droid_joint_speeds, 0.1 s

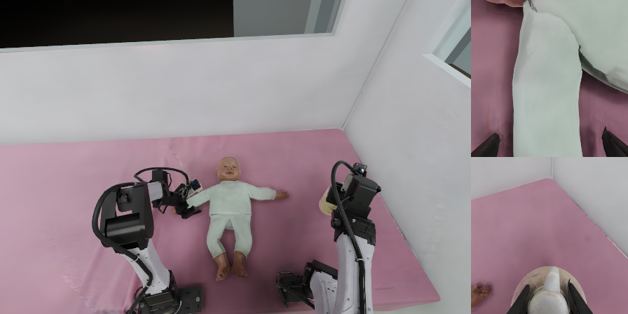R joints -30 45 37 -24 1 0, 251 -374 219, 74 -43 -52, -50 -87 0, 32. L joints 7 109 57 -27 39 71, 354 168 21, 22 -60 -77, -93 -37 2, 92. Camera -87 13 828, 64 -4 -76, -9 -100 -2

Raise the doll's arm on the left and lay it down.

[-0.91, -0.59, -0.34, -0.22, -0.02, 0.02, 1.00, 0.00, -0.01, -0.01, 0.04, -0.01, 0.02, 0.46]
